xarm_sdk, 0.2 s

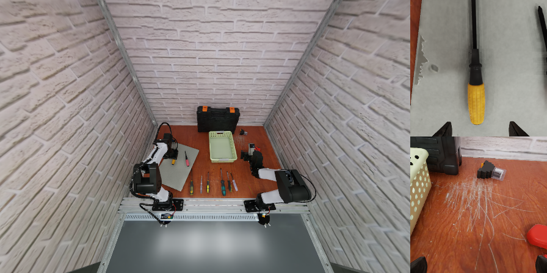R 376 -287 84, 92 -3 -40, 0 -100 7, 91. L 307 312 90, 16 -1 -99, -5 -100 0, 52. Camera -122 65 892, 62 0 -78, 0 -100 1
right.set_servo_cartesian([375.5, -286.9, 84.5, 169.7, -66.1, 9.6])
right.set_gripper_position(850)
left.set_servo_cartesian([307.3, 312.3, 89.6, -179.9, -9.0, -3.1])
left.set_gripper_position(487)

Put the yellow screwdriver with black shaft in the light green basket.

left.set_servo_cartesian([305.5, 316.0, 72.8, -179.9, -9.4, -3.0])
left.set_gripper_position(479)
